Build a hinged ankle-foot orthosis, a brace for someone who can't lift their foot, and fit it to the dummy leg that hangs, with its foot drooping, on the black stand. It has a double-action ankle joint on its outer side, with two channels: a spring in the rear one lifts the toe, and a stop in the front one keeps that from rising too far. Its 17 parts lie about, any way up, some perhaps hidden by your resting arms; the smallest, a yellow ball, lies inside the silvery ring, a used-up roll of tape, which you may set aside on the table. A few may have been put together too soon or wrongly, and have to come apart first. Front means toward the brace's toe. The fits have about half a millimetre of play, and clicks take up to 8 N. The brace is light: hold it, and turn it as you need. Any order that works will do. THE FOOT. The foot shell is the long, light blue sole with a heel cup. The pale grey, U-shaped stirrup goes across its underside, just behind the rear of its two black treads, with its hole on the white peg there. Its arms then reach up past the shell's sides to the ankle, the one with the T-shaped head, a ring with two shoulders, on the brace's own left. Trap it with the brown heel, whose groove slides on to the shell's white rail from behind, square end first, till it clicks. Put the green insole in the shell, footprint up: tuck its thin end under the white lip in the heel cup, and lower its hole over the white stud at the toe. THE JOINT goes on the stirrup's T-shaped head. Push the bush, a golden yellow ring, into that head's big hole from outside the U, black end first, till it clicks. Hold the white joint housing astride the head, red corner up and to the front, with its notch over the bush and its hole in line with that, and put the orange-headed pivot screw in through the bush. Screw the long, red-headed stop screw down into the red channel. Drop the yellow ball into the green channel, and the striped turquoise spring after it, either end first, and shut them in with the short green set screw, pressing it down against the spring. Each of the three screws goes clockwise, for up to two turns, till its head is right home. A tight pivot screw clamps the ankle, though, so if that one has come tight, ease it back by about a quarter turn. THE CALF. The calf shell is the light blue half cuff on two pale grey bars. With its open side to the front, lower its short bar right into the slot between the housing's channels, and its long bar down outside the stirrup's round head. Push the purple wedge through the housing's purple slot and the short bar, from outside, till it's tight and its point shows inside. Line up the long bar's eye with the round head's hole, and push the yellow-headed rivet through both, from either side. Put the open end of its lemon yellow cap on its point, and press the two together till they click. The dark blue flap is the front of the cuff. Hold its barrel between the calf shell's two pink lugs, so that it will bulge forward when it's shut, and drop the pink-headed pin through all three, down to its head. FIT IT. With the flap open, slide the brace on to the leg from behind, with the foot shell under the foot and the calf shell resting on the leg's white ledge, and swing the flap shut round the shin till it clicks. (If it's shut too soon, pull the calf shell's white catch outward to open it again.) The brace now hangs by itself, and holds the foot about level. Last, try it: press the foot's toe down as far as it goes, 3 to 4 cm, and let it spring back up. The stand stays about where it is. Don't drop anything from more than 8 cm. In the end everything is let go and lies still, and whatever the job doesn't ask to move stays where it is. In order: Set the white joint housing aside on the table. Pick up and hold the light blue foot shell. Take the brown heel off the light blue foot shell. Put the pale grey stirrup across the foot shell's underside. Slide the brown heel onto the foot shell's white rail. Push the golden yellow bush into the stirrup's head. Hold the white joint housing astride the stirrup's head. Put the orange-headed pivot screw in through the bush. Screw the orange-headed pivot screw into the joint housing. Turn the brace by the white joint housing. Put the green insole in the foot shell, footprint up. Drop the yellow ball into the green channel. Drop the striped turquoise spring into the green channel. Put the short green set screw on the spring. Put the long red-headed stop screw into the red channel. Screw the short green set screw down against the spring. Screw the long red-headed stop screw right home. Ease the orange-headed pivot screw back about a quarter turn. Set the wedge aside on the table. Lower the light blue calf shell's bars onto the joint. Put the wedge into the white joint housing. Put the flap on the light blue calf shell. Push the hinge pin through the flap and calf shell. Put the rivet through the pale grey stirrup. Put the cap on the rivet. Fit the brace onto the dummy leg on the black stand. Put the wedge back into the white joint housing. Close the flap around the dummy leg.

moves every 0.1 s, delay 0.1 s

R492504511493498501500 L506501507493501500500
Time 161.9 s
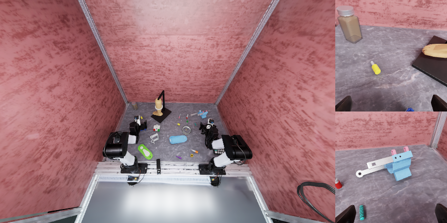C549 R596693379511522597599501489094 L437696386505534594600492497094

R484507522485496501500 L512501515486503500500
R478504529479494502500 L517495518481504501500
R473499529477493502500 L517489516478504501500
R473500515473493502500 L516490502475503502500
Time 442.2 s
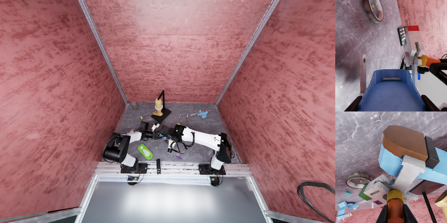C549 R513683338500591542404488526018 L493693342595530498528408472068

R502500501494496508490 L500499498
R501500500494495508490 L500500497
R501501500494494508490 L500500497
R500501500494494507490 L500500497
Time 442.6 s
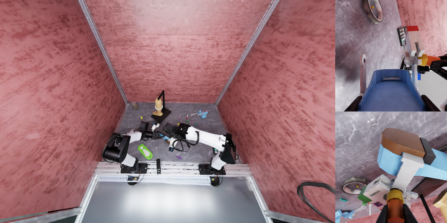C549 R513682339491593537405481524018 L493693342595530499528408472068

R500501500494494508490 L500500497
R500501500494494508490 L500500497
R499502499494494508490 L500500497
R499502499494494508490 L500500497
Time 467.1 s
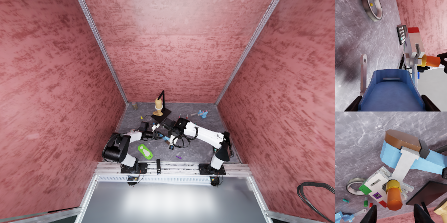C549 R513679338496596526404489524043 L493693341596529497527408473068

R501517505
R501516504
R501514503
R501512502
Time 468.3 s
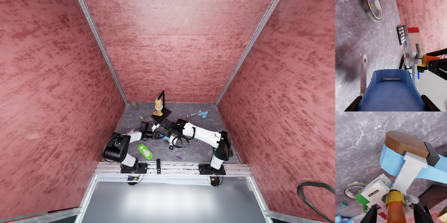C549 R513684339497597526404490525043 L493693341596529497527408473068

R501499500500500500460
R501499500500500500478
R501499500500500499483
R501499500500500499483
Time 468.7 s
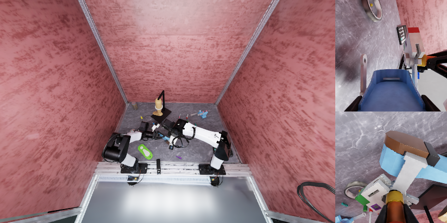C549 R513684339497597526404490525019 L493693341596529497527408473068

R501499500500500500483
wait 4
R501499500500499503490
R501498500500498507490
R501498500500497510490
R501497500500497511490
R500496500500496512490
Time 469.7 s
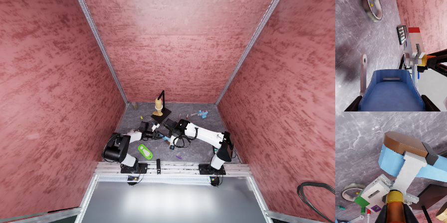C549 R514684339489596525404483523019 L493693341596529497527408473068

R500496500501496512490
R499495501501496512490
R499495501501496513490
R498494501501497509490
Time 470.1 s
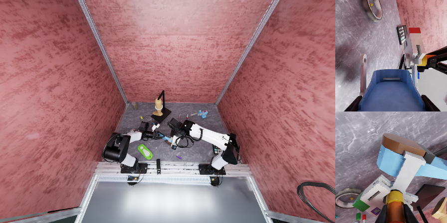C549 R514684339478595524406473520019 L493693341596529497527408473068

R498494501501498507490
R497494501502499504490
R498495502502500504490
R498494502502501503490
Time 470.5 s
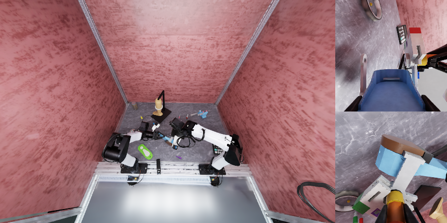C549 R514684339475594523406471518019 L494693341596529497527408473068

R498494502502501503490
R498495502502501503490
R498496502502501502490
R498496502
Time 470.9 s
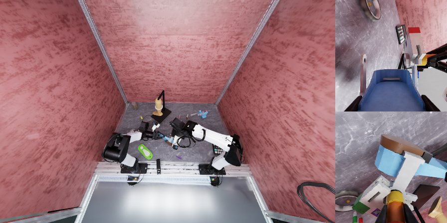C549 R514683338474593524407469518019 L494692341596528496526408472068

R498497502
R497498502 L499502500
R497498502 L499502500
R498498501 L499502500
R498498501 L499502500
R498498501 L499502500
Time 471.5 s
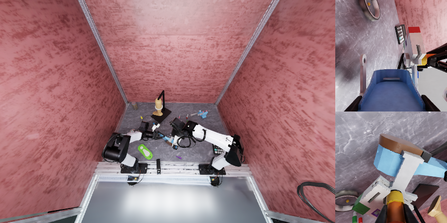C549 R514683339473593524407469519019 L494692341596528496526407472068

R498498501 L499502500
R498498501 L499502500
R498498501 L499502500
R499498501 L499502500
R499498501 L499502500
R499498501 L500502500
R499498501
R499498501 L500502500
L500502500
R499498501 L500502500
R499501501
R499504501
R499504501
R499504501
R500504501
R500504501
R500504501
R499504501
R499504501
R500504501
R500504501
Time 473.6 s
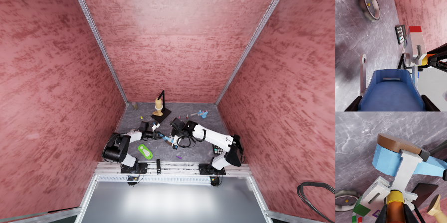C549 R514683339473593525407468519019 L494692341596528496526408472068

R500504500
R501503499
R501503499
R501503499
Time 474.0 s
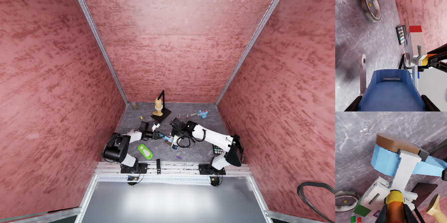C549 R513683339472593526407467518019 L494692341596529497527408472068

R501502499
R501502499
R501502499
R501502499
R501502499
R501502499
R501502499
R501501499
R501501499
hold
R501501498
R501501498
R501501499494515505490
R501501499490531510490
R501501499485544514490
R501500498483551516490
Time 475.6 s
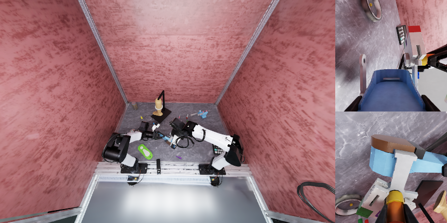C549 R513683339472593526415464539019 L494693341596529497527408473068

R500500499482554517490
R500500499482556518490
R500500499481557518490
R500500499481558518490
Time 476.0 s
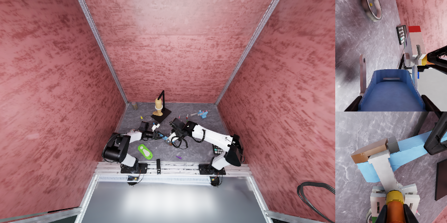C549 R514683340471592526452463579019 L494693341596529497527408473068

R500499499481558519490
R500499499481558519490
R500499499481558519490
R500499499481558519490
